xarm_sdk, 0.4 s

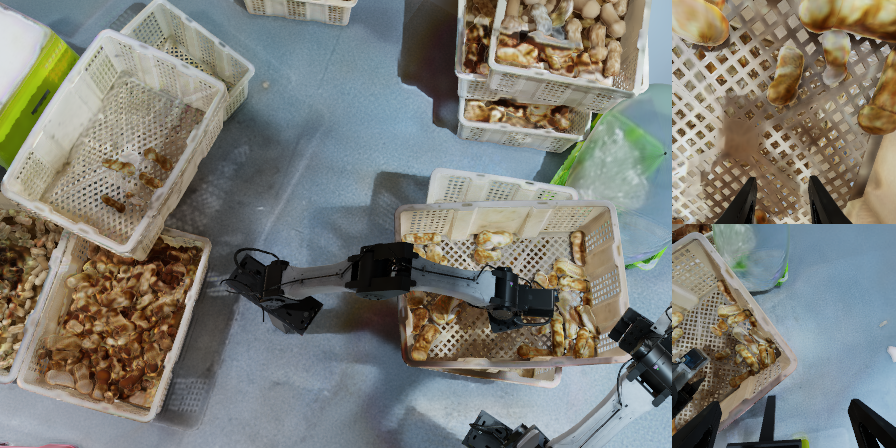R 279 -362 679, 46 -2 -89, -3 -100 1, 94. L 242 -133 396, 14 -14 -98, -72 -69 0, 39. Camera -241 -17 2209, 24 16 -96, 56 -83 0
right.set_servo_cartesian([278.6, -362.0, 679.4, 179.5, -27.4, -1.6])
right.set_gripper_position(848)
left.set_servo_cartesian([242.3, -133.0, 396.4, -179.7, -11.1, -46.2])
left.set_gripper_position(349)

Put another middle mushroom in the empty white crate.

right.set_servo_cartesian([278.6, -361.8, 679.4, 179.5, -27.4, -1.5])
right.set_gripper_position(850)
left.set_servo_cartesian([267.1, -158.9, 399.3, -180.2, -16.9, -54.5])
left.set_gripper_position(353)
